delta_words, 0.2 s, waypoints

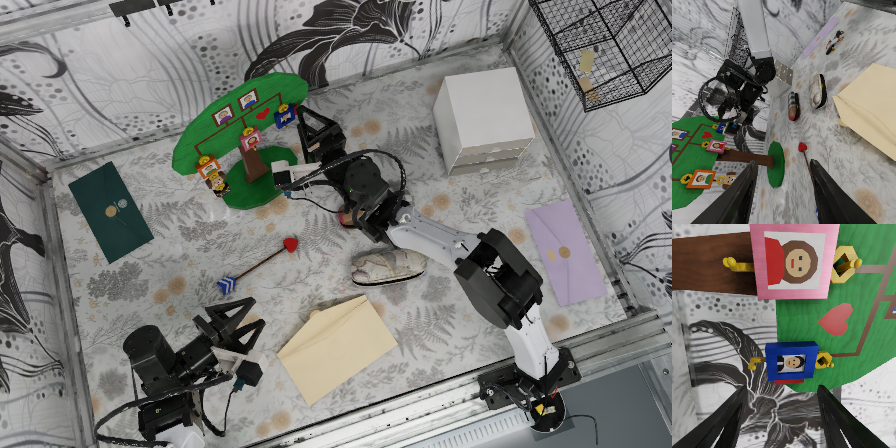R -60 877 458, -59 -9 80, 7 -100 -6, 71. L -146 919 107, 72 27 64, 20 80 -56, 52. Camera 1112, 0 96 28, 100 0 0

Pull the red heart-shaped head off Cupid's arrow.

R right 19 up 24 near 26 tipaway 2 cw 1 open 1 L left 22 down 21 away 10 tipnear 12 ccw 6 open 1
